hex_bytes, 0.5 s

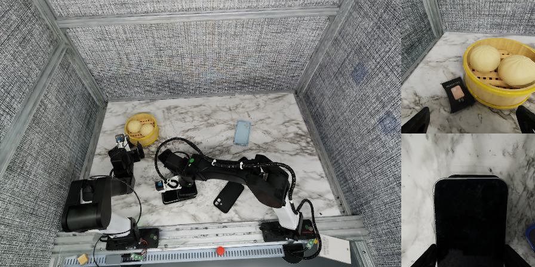R -109 870 287, -33 94 -7, -23 -1 97, 71. L -356 822 478, -25 36 90, 97 4 26, 94. Camera 921, -2 83 55, 100 3 0

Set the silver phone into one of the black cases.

80580480E7FB8068025E5800800800800800800000
